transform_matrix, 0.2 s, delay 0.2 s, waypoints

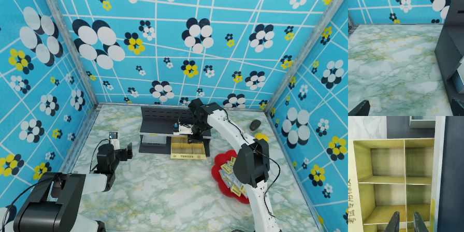R 424 -38 93, 2 29 -96, 100 -1 2, 16. L 388 304 82, 92 2 -40, 2 -100 1, 93. Camera -51 45 797, 67 0 -74, 3 -100 3
right matrix: 0.003 1.000 0.022 0.424 0.958 -0.009 0.287 -0.038 0.287 0.020 -0.958 0.093; gripper: 0.016
left matrix: 0.401 0.025 0.916 0.388 0.020 -1.000 0.018 0.304 0.916 0.011 -0.401 0.082; gripper: 0.093

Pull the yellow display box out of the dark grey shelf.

right matrix: 0.013 1.000 -0.011 0.423 0.953 -0.009 0.304 -0.038 0.304 -0.015 -0.953 0.085; gripper: 0.015
left matrix: 0.400 0.024 0.916 0.389 0.020 -1.000 0.018 0.304 0.916 0.011 -0.401 0.082
